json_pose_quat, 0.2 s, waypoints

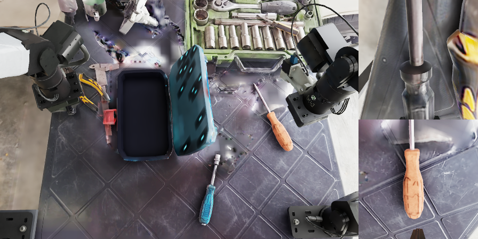R 226 -311 101, -1 0 -100, 32 -95 0, 0. L 292 239 20, -2 1 -100, 37 -93 -2, 22. Camera -2 0 704, 35 -6 -94, -2 -100 5
{"right": {"position": [0.226, -0.311, 0.101], "rotation": [0.000, 0.986, 0.165, -0.006], "gripper": 0.000}, "left": {"position": [0.292, 0.239, 0.020], "rotation": [0.007, -0.982, -0.191, 0.007], "gripper": 0.022}}

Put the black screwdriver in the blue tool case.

{"left": {"position": [0.294, 0.237, 0.037], "rotation": [0.005, -0.982, -0.191, 0.005], "gripper": 0.000}}
